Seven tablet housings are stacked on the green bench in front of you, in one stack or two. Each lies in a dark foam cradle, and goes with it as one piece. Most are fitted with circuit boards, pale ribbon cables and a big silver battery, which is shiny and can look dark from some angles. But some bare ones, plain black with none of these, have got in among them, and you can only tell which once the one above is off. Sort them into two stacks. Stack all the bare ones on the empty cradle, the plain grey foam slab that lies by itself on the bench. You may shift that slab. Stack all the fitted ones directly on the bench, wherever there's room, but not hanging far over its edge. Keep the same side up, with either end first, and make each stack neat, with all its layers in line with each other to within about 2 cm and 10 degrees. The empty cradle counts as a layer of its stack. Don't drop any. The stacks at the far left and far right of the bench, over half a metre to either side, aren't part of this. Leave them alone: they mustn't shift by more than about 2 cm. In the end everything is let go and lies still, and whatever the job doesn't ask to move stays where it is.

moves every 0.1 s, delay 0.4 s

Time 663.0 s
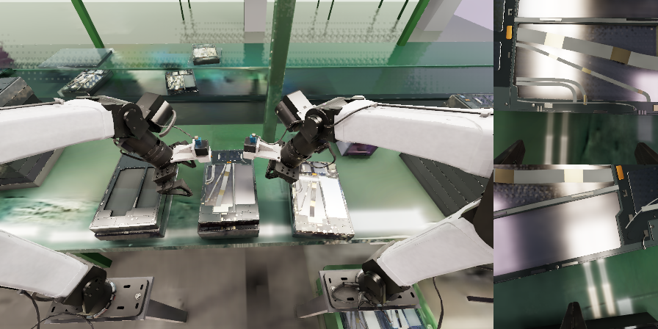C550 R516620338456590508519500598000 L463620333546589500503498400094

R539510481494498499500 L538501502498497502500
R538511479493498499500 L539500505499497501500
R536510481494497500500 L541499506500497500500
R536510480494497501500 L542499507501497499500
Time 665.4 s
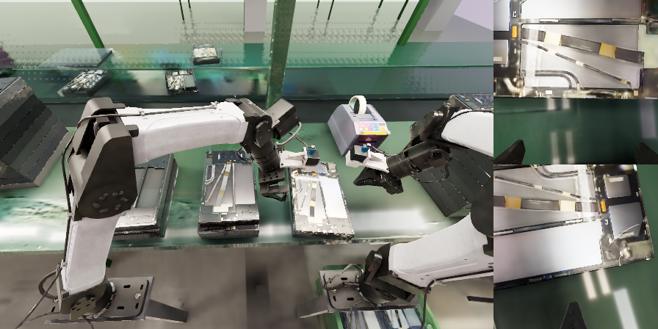C550 R578624334453587516525496597000 L525624331542591494491497400094

R491515488496499511500 L506511502501498504500
R489513488495499511500 L503511501500498505500
R488511488495499510500 L502509501500498504500
R488508490495499508500 L502507502500498503500
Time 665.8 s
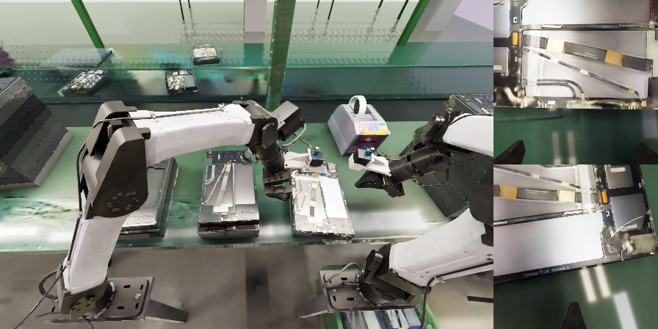C550 R580627334451586517525495597000 L528626332541591494491498400094

R488506489495499508500 L501506501
R488506488494500507500 L502505501
R488507488494500508500 L502505501
R489506489494500507500 L502505500
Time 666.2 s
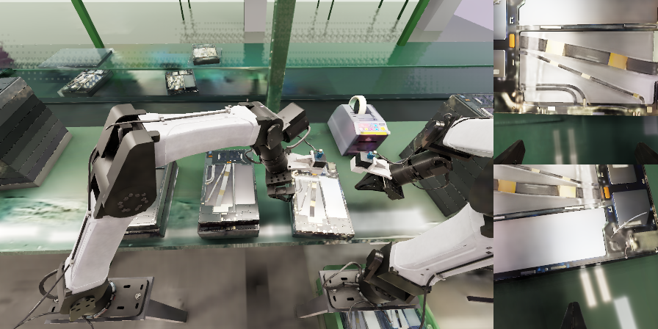C550 R581629334448584517524495597000 L528627332538592495490498400094

R492503492495500505500 L501503500
R495500495497500502500
R497499496
R498499498
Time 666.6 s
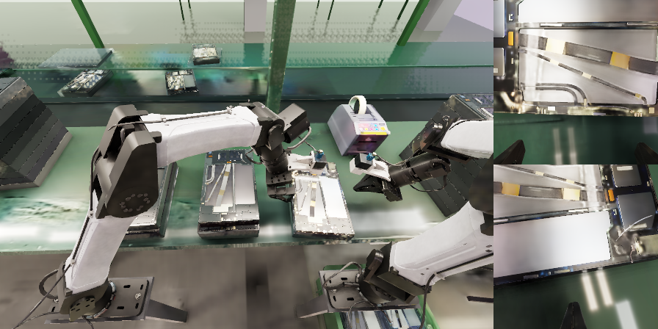C550 R580630333445582516524497597000 L529628332537593495491498400094

hold
hold
hold
hold
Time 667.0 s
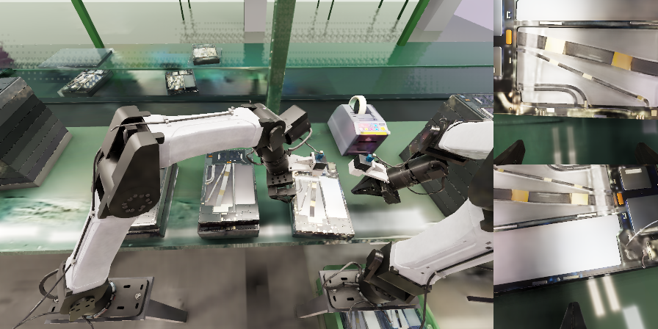C550 R578631331443581513524501597000 L529629332536593495492498400094

R501506501 L500508500500500499500
R501511501 L499513501
R501515502 L499518501
R502514504 L499516500499500498500
R502514505 L501514501
R501513505 L502513501500501497500
R500513504 L503512500499501496500
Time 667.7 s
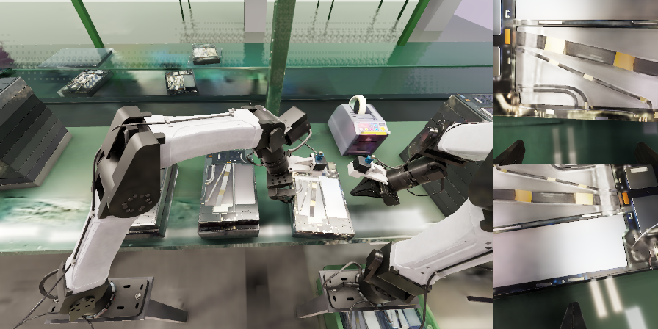C550 R577632330442581512524502597000 L529630332536593496492498400094

R500513504 L502513499499501496500
R500511504 L502510498499501497500
R499509504 L504508498499501497500
R498509505 L505506499499501496500
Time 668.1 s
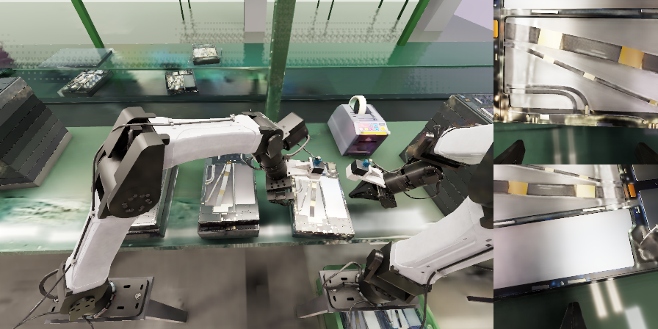C550 R577635330443581513524502597000 L529634332537593496492499400094

R498507504 L504506498498501497500
R499506504 L502507497498501498500
R500505504 L500507497
R500505503 L500506498
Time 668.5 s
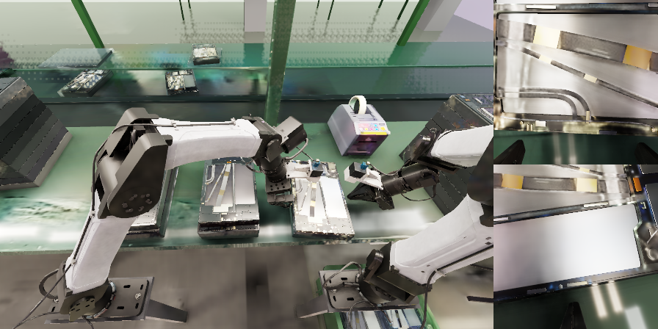C550 R577637330443581513524501597000 L529636333539592496492499400094

R500504503 L500506497
R499504502 L500506497
R500504502 L499506497
R500502502 L499504498
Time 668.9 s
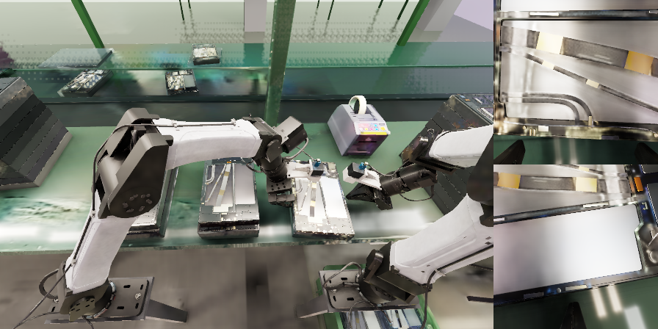C550 R577638331443581513524501597000 L530636333540592497492500400094

L500502499
hold
hold
hold
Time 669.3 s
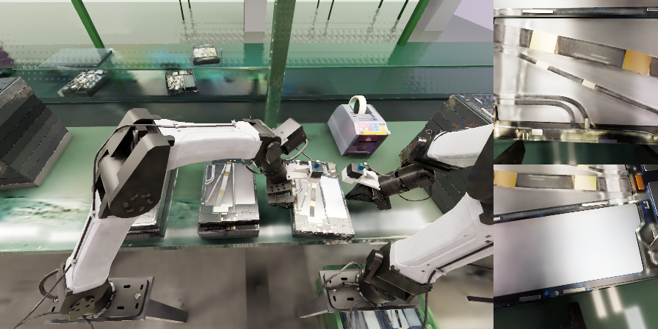C550 R577639331443581513524501597000 L530637332540591495491498400094

hold
R496497500500501503500 L503499500500500498500
R493495500501501505500 L506497500500500496500
R490493500501502507500 L509495500500501495500
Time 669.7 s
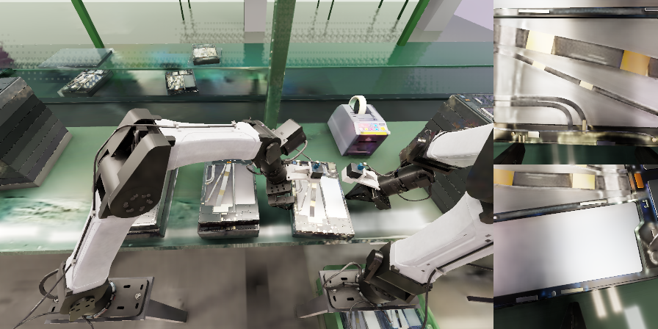C550 R577639331443581513524501597000 L530637332541591494491498400094

R489492499500501508500 L510493500500501494500
R488492497499501508500 L513490500500502493500
R488493495498501508500 L517487499501502491500
R487492495498501508500 L523481499502503488500
R485490494498501510500 L529475501503504485500
R483489494497501511500 L528475503503503486500
